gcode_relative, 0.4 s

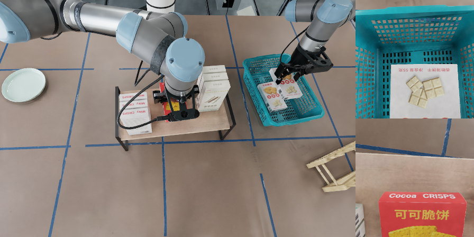R 512 34 207, -26 -3 -97, 12 -99 0, 76. L 397 523 139, 17 2 -99, 11 -99 0, 76. Camera 849 -7 798, -41 8 -91, 7 100 5

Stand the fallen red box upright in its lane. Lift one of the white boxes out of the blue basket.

T1 G91 G1 X0.3 Y0.1 Z0.0 A0.0 B0.0 C0.0 S75.6
T2 G91 G1 X0.3 Y0.0 Z-0.9 A0.0 B0.0 C0.0 S75.6
